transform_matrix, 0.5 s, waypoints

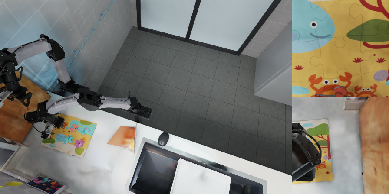R 275 -295 500, 47 1 -88, -1 -100 -2, 92. L 287 -183 242, 6 -11 -99, 0 -99 11, 44. Camera 392 458 1323, -41 -15 -90, -34 94 0
right matrix: 0.885 -0.012 0.466 0.275 -0.017 -1.000 0.008 -0.295 0.466 -0.015 -0.885 0.500; gripper: 0.092
left matrix: 0.998 -0.005 0.065 0.287 0.002 -0.994 -0.109 -0.183 0.065 0.109 -0.992 0.242; gripper: 0.044

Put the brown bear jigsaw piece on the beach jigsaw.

left matrix: 0.997 -0.011 0.070 0.286 -0.003 -0.994 -0.113 -0.183 0.071 0.112 -0.991 0.240; gripper: 0.039
